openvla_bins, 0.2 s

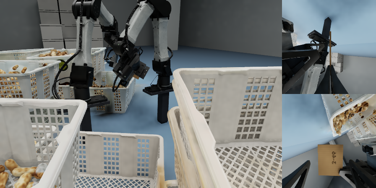R -32 -125 1009, 1 17 99, -88 -47 9, 94. L -43 -185 1033, 73 68 1, 16 -19 97, 2. Camera 486, 0 -95 -32

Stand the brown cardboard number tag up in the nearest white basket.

128 128 128 128 127 127 255 128 128 128 128 128 128 0
